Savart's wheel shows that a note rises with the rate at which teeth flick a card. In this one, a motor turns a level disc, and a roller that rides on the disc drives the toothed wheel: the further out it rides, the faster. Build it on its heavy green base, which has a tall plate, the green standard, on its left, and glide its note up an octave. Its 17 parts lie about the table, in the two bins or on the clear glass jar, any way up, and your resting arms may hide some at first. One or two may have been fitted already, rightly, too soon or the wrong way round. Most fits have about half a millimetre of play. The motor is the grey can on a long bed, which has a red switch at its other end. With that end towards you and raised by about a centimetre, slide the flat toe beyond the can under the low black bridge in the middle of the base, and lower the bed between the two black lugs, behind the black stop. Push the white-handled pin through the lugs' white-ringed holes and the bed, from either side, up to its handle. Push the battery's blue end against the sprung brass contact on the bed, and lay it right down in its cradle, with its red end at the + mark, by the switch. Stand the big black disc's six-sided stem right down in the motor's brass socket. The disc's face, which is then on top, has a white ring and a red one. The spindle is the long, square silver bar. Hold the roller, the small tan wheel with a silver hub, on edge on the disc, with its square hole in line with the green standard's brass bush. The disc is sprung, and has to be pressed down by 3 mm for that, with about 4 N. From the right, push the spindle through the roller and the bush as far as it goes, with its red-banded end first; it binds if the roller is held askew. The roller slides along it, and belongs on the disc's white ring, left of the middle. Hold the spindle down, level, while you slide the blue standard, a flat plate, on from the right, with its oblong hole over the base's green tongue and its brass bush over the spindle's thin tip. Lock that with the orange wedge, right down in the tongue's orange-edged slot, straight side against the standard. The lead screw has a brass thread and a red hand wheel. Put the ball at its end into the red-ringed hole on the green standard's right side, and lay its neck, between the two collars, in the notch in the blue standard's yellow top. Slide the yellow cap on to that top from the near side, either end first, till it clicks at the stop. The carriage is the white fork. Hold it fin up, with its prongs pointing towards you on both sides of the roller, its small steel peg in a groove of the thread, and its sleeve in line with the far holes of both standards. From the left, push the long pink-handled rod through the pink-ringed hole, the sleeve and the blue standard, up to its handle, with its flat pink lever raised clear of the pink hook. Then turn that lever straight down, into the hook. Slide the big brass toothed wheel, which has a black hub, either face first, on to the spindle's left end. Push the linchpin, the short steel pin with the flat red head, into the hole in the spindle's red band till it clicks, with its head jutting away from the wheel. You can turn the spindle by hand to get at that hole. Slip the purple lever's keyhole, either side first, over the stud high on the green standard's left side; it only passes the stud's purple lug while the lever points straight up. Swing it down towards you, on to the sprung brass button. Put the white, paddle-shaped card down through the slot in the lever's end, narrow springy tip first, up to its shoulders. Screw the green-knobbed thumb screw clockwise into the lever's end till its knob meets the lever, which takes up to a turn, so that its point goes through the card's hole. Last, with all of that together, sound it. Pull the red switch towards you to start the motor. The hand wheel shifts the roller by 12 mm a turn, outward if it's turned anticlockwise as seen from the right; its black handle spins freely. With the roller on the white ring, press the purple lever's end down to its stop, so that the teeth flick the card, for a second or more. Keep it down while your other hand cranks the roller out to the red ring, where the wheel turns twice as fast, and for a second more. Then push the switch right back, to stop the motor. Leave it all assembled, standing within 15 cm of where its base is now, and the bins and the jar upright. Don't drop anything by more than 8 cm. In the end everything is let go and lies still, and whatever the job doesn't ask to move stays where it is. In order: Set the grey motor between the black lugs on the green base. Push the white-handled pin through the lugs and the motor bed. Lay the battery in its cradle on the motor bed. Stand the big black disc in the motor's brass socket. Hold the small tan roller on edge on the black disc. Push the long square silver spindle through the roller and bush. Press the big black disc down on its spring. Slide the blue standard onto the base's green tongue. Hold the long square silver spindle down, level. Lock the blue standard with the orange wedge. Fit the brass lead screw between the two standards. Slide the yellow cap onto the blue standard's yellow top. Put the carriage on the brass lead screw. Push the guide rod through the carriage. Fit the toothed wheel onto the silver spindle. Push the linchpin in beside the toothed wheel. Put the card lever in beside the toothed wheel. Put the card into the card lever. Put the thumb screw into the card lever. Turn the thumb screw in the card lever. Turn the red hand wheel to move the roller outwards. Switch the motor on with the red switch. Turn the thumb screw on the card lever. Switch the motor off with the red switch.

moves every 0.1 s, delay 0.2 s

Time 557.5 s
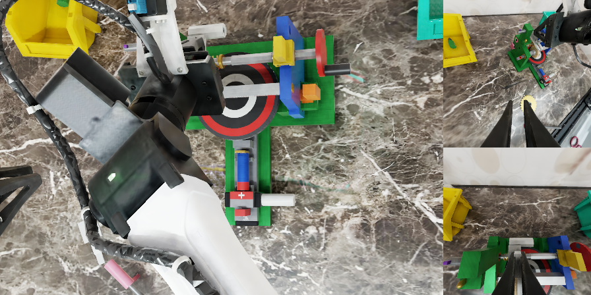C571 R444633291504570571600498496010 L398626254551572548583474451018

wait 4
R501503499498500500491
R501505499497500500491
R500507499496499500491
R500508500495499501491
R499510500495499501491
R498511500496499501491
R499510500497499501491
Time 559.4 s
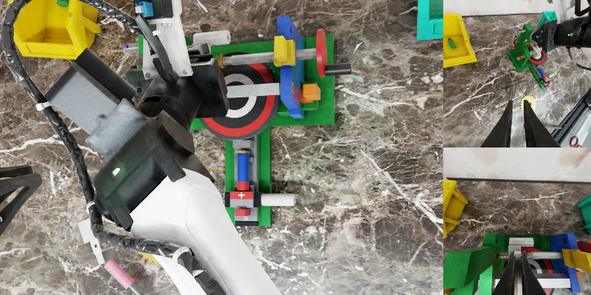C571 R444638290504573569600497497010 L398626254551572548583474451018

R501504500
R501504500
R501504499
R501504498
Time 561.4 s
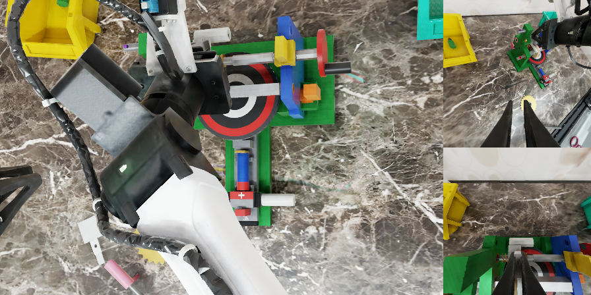C571 R444638291502573569600500497010 L398626254551572548583474451018

R506503498
R506503497
R504503499
R504501502
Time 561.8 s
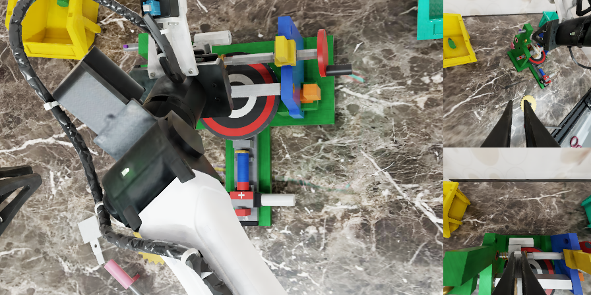C571 R445638290501573568600501498010 L398626254551572548583474451018

R504501502
R504501502
R504501503
R504501502
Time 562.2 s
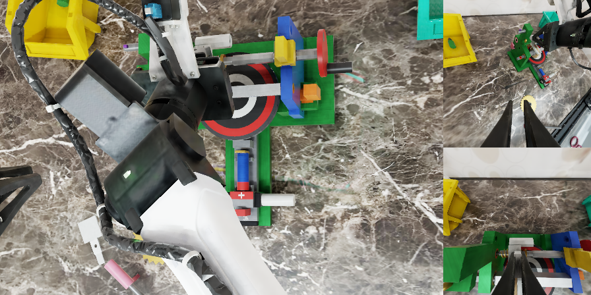C571 R445638289501574568600501498010 L398626254551572548583474451018

R504501502
R504501502
R503500502
R503500502
R503500502
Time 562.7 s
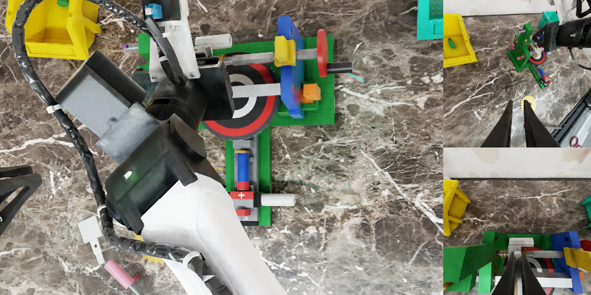C571 R445638289500574568600501499010 L398626254551572548583474451018

R503500502
R503501502
R503501502
R503501502
R503501502
R503500502
R502501502
R502500502
R502500502
R502501501
R502501501
R502500501
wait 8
R499501503
R498501505
R498501505
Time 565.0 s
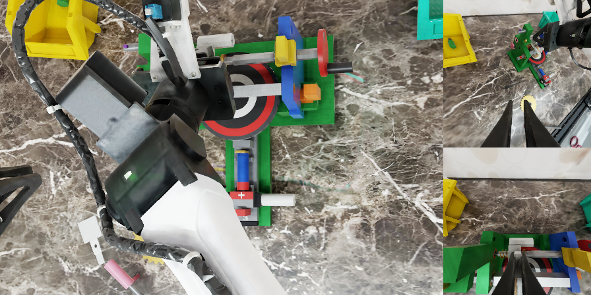C571 R445638289502573568600499498010 L398626254551572548583474451018

R498499504
R497499503
R497498503
R498498503
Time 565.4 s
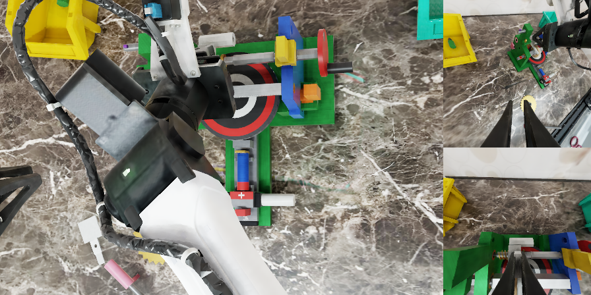C571 R445639290503573568600498498010 L398626254551572548583474451018

R497499503
R497498503
R498498503
R498498503
R498498503
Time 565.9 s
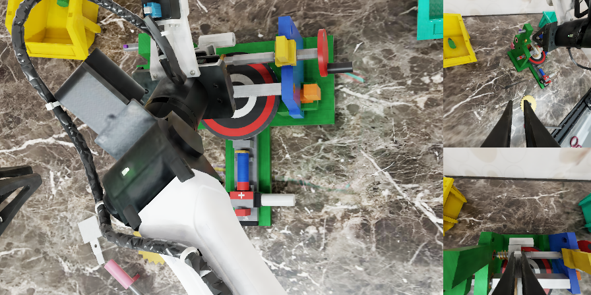C571 R445639290503574568600497498010 L398626254551572548583474451018

R498499503
R498499502
R498499502
R498499502
R498499502
R498499502
R498499502
R498499502
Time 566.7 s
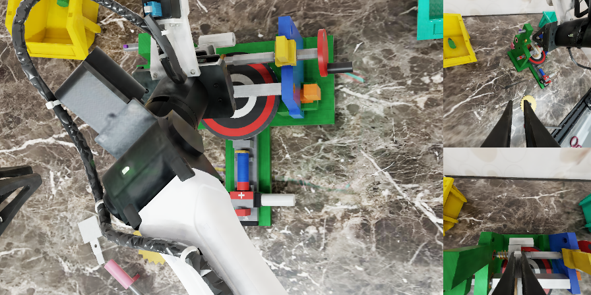C571 R445639290503574567600498498010 L398626254551572548583474451018

R498499502
R498499501
R498499501
R498499501
R499499501
R499499501
R499499501
R498499501
R499499501 L501510494496499495519
R499499501 L502519488492498491519
R499499501 L502528480486497489511
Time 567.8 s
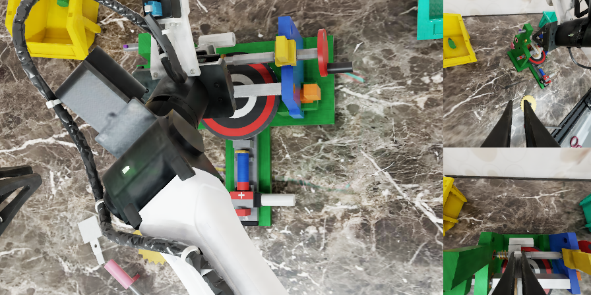C571 R445639290503574567600498498010 L398626254551572548583473451022

R499499501 L503529476483496488500
R499499501 L504525474482496489500
R498499501 L504526470479496489500
L504525468477495490500
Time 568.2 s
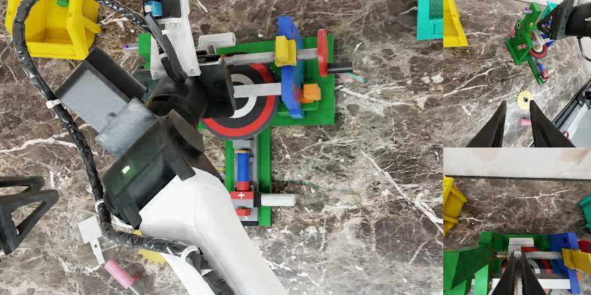C571 R445639290503574567600498498010 L397636248555574539582460460036

L504526467476495490500
R499499501 L504526466475494491500
R499499501 L503527466474494491500
R498499501 L503524466474493491500
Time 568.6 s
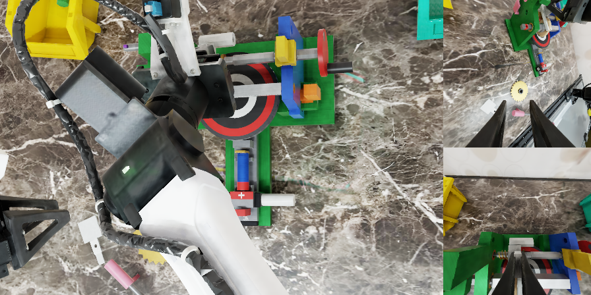C571 R445639290503574567600498498010 L397643240558577527581448473036

R499499501 L503523466474492491500
R499499501 L503520466474492491500
R499499501 L503519467474491491500
R499499501 L503517469474491491500
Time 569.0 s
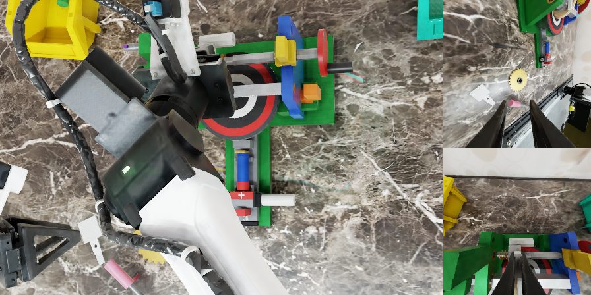C571 R445639290503574567600498498010 L397649233560578516580441488036

R498499501 L504516470475491491500
R499499501 L505510476480493492500
R499499501 L505509478481493492500
R499499501 L504507480482493492500
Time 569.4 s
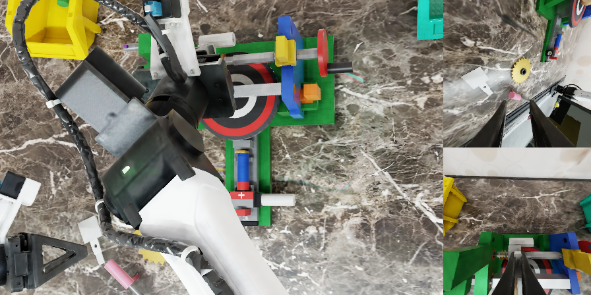C571 R445639290503574567600498498010 L396655225563577505577437509036

R498499501 L504507481483493492500
R499499501 L505507482483493492500
R499499501 L505506483483493492500
L505505484484493492500
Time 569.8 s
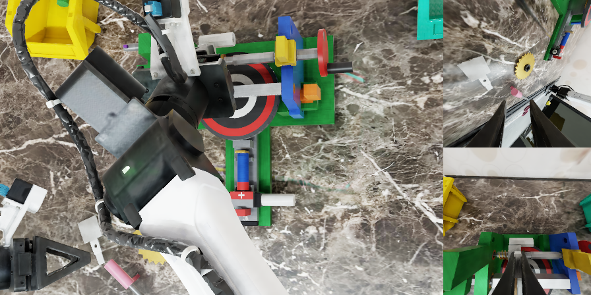C571 R445639290503574567600498498010 L396657223566575500574435520036

R499499501 L505504485483493492500
L506503485483493491500
R498499501 L508503487482494490500
L508502488482494490500
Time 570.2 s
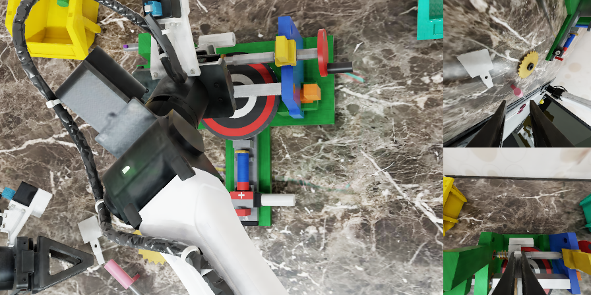C571 R445639290503574567600498498010 L396659221569573497570435529036

L508499489485495491500
R499499501 L506496490489496493500
L505495491492497495500
L505495490492498495500
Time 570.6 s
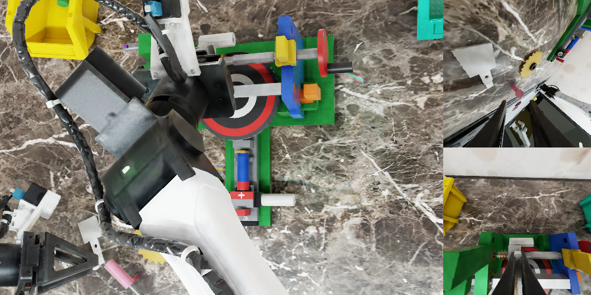C571 R445639290503574567600498498010 L397661220572569492566435538036

R499499501 L505496490492498496500
R498499501 L505496490492498496500
L504496491493498497500
L503498493495499497500
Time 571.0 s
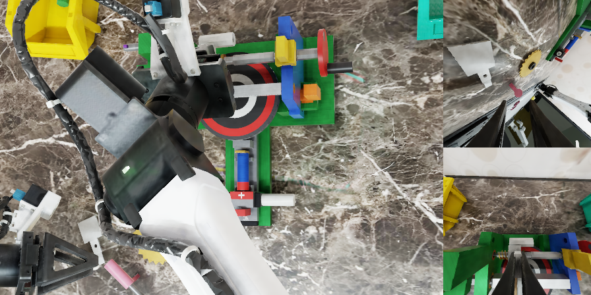C571 R445639290503574567600498498010 L398660220574567492564435540036

R499499501 L502499495497499498500
L501500497
R499499501
R499499501
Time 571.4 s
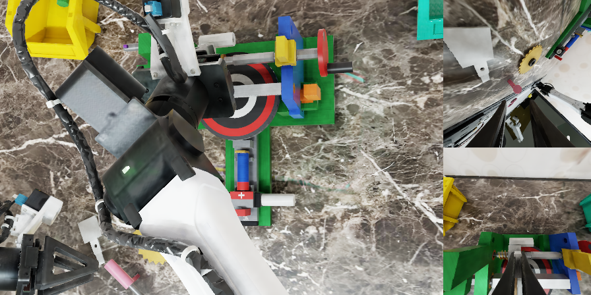C571 R445639290503574567600498498010 L398660218575565490562435544036

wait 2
R499499501
hold
R499499501
R499499501
R498499503 L501504502502501495500
R498498504 L503507502503501490500
R498498504 L508510502503502490500
R498498504 L512511502504502493500
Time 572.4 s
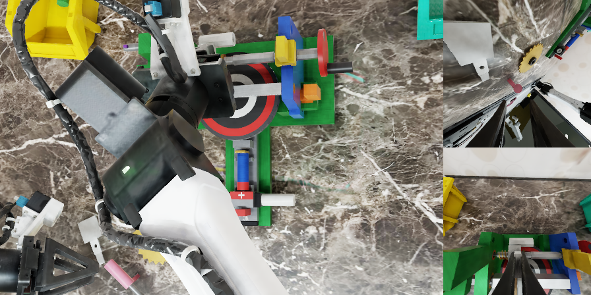C571 R445639290503574567600498498010 L399660218577563489560434545036

R498498504 L513508504505502497500
R498498504 L512507505505502499500
R498498504 L510507505504500499500
R498498504 L509506505503500500500
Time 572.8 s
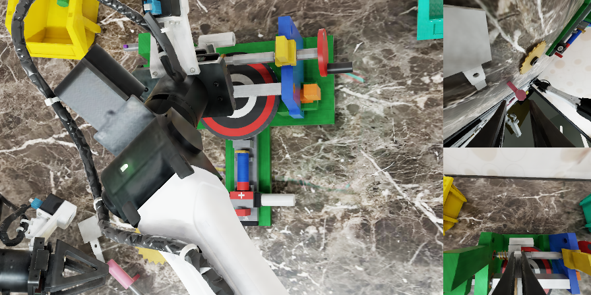C571 R445639290503575567600497498010 L402663216581557488556430544036

R498498504 L509506505
R498498504 L509504506503500500500
R498498504 L508504506503499500500
R498498504 L505502506
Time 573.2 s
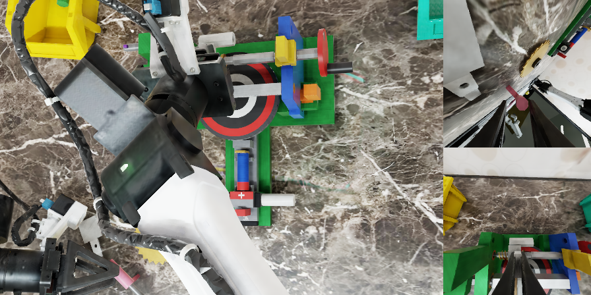C571 R445639290503575567600497498010 L404665216581557488556430544036

R498498504 L503501506
R498498504 L502500505
R498498504 L502499504
R498498504 L502499503
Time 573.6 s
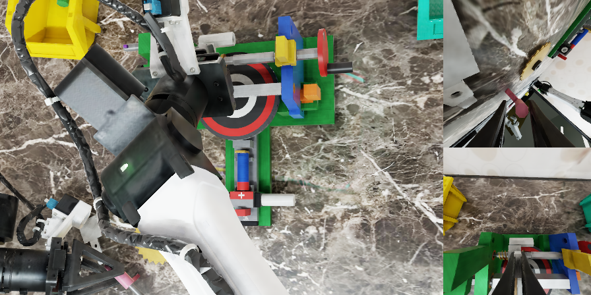C571 R445639290503575567600497498010 L405666217581558489556430545036

R498498504 L502499503
R498498504 L501499503
R498498504 L501500502
R498498504
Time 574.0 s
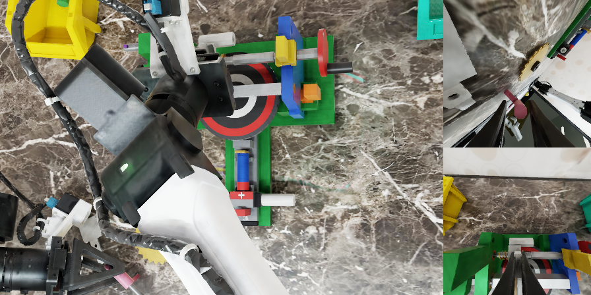C571 R445639290503575567600497498010 L406666217581558490556429544036

R498498504
R498498504
R498498504
R498498504
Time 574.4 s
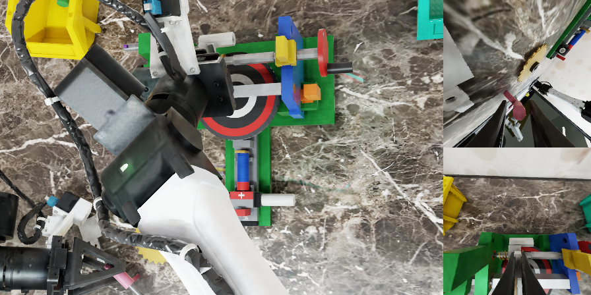C571 R445639290503575567600497498010 L406666217581558490556429543036

R498498504 L500500500500500500463
R498498504 L500500500500500500463
R498498504 L500500500500500500485
R498498504 L500500499500500500486
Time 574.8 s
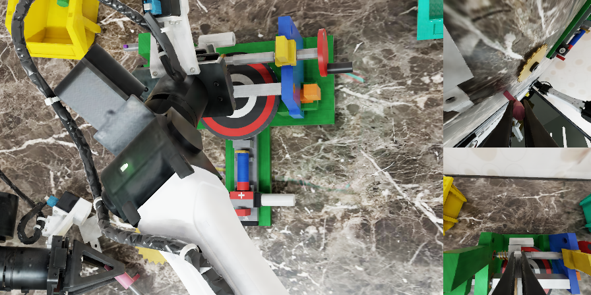C571 R445639290503575567600497498010 L406666218581558491556429543015

R498498504 L500500499499500500486
R498498504 L500499499499500500486
R498498504
R498498504
R498498504
R498498504
R498498504
R498498504
R498498504
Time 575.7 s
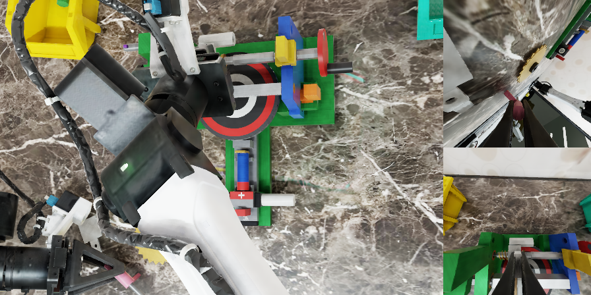C571 R445639290503575567600497498010 L406666218581558491556429543015

R498498504
R498498504
R498498504
R498498504
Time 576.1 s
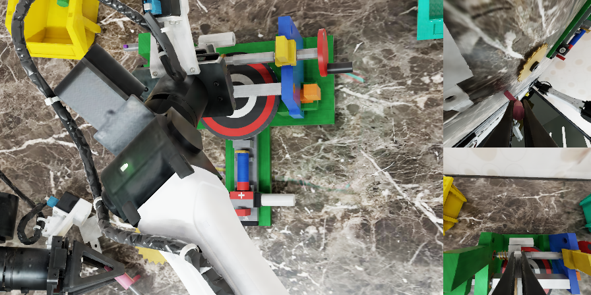C571 R445639290503575567600497498010 L406666217581557490555429543015

R498498504
R498498504
R498498504 L499488501
R498498504 L499475501
R498498504 L499465503
R498498504 L500462503
R498498504 L491471504493495500490
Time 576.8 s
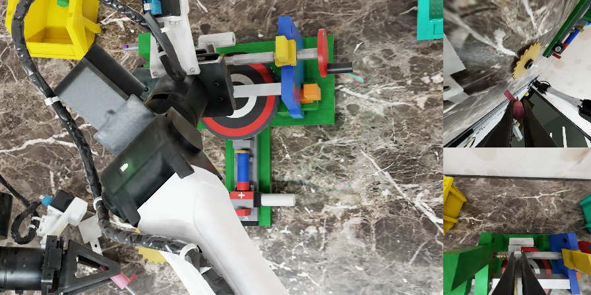C571 R445639290503575567600497498010 L406660219581558492556428541015

R498498504 L482479505487490501490
R498498504 L474488514488485501490
R498498504 L471494523490483502490
R498498504 L476499523492486502490
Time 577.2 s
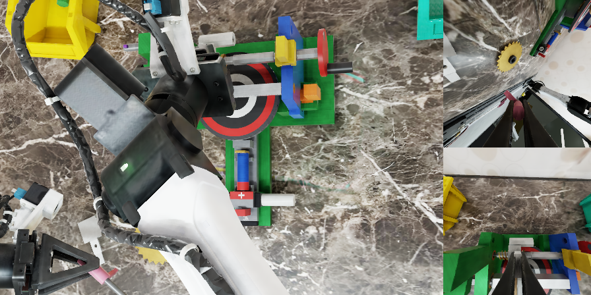C571 R445639290503575567600497498010 L403651222581558495553429546015

R498498504 L476502527495487502490
R498498504 L474505531497487502490
R498498504 L474506532499487503490
R498498504 L472509536501487504490
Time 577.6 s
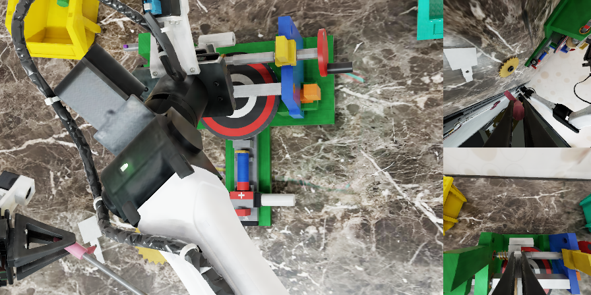C571 R445639290503575567600497498010 L395649231581559505545433558015

R498498504 L471509539503487504490
R498498504 L471510538503488504490
R498498504 L470511540504488504490
R498498504 L469511542505488505490
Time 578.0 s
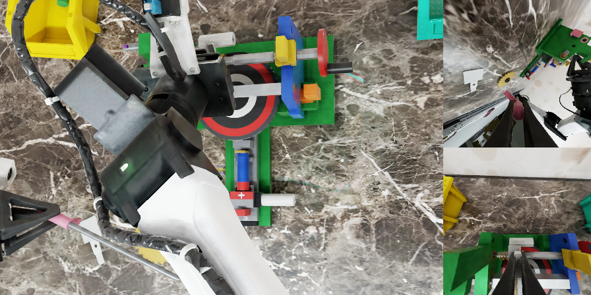C571 R445639290503575567600497498010 L388650241578561516539433563015

R498498504 L470511540505489505490
R498498504 L469511543505489505490
R498498504 L468511544505488505490
R498498504 L470510543505489504490
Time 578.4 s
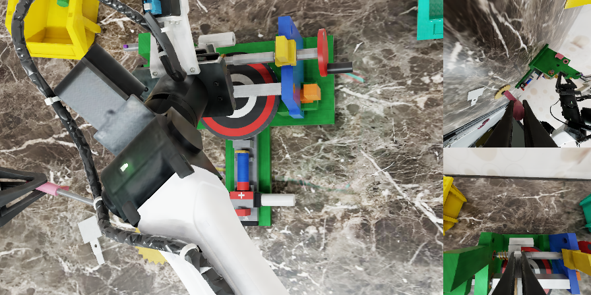C571 R445639290503575567600497498010 L382652252574562525535432565015

R498498504 L470510544506488504490
R498498504 L470508547506488504490
R498498504 L472507546506489503490
R498498504 L473505549506489502490
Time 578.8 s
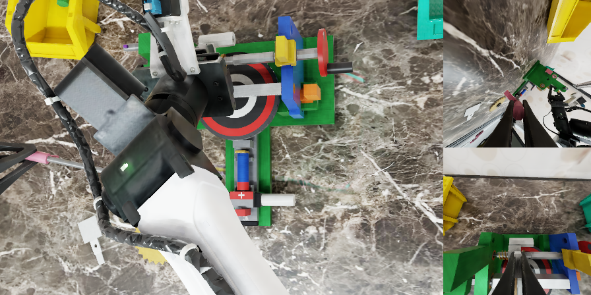C571 R445639290503575567600497498010 L376655263570562534529431566015

R498498504 L476503551505488500490
R498498504 L478501549505489499490
R498498504 L486496550504490496490
R498498504 L492491551503490493490
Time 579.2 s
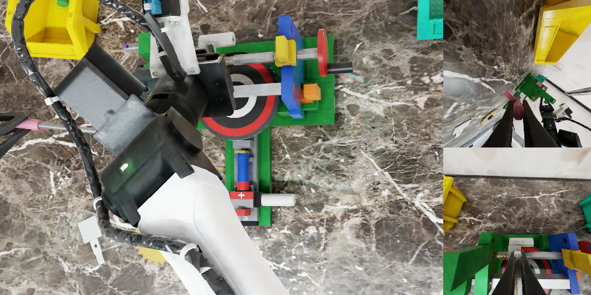C571 R445639290503575567600497498010 L371655274568561541523430567015

R498498504 L498489548502492492490
R498498504 L508481546500494488490
R498498504 L516475543499495484490
R498498504 L518483532500497486490
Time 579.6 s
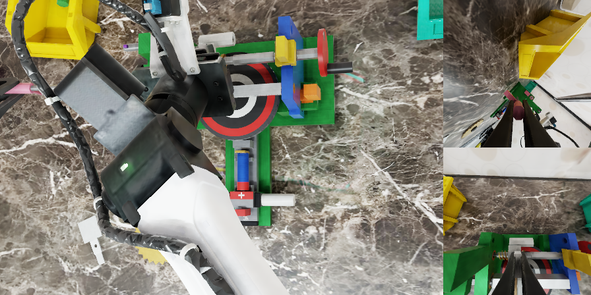C571 R445639290503575567600497498010 L370652288567558546512430570015

R498498504 L516494520501498490490
R498498504 L511504511501499494490
R498498504 L507507509502499497490
R498498504 L507508507502499498490
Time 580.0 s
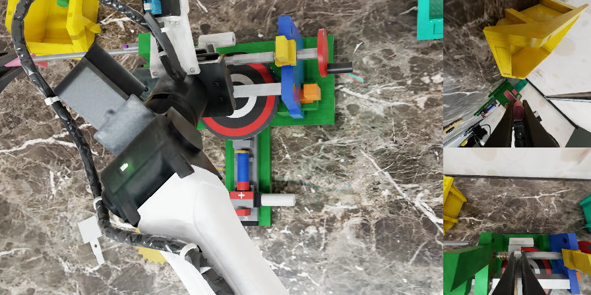C571 R445639290503575567600497498010 L376647294571553546504431572015

R498498504 L508507507503500498490
R498498503 L508505507504500499490
R498498504 L507503508504500500490
R498498504 L504502508505499500490
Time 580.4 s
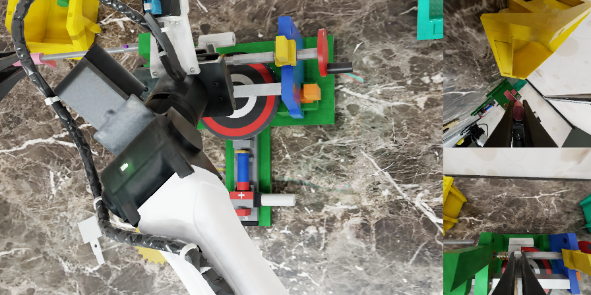C571 R445639290503575567600497498010 L379649294572552546502433574015

R498498504 L501500508505499500490
R498498504 L498500507505499501490
R498498504 L497499507505499501490
R498498504 L497499507506500501490
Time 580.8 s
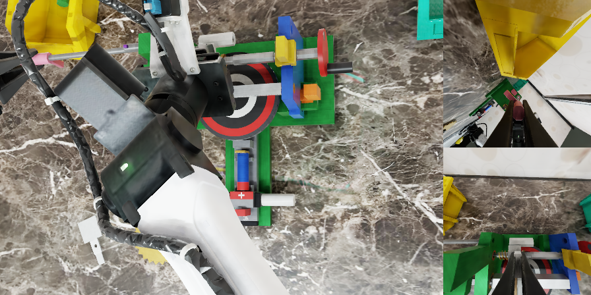C571 R445639290503575567600497498010 L381650294573552545501433574015

R498498504 L497499507506500501490
R498498504 L497499506505500501490
R498498504 L498499505504500501490
R498498504 L499499503
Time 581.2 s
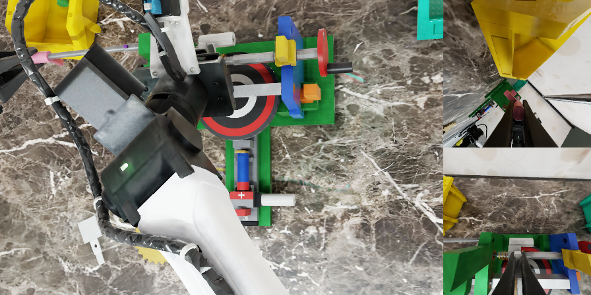C571 R445639290503575567600497498010 L381649295572551547501431573015

R498498504 L499500502
R498498504
R498498504
R498498504
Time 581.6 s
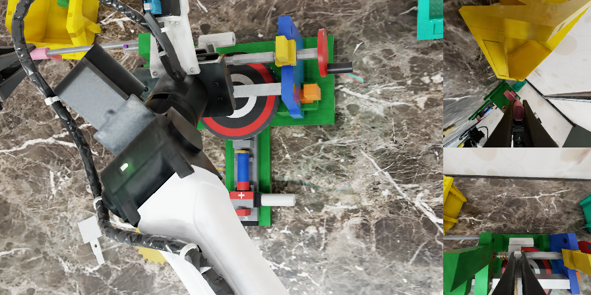C571 R445639290503575567600497498010 L381649296572550548502429571015

R498498504
R498498503
R498498504
R498499504
R498498504
R497497505 L504501499500501498490
R497496506 L506501499501503496490
R497496506 L506501499501503496490
R497496506 L504502499500502497490
R497496506 L502501500
R497496506502501502491
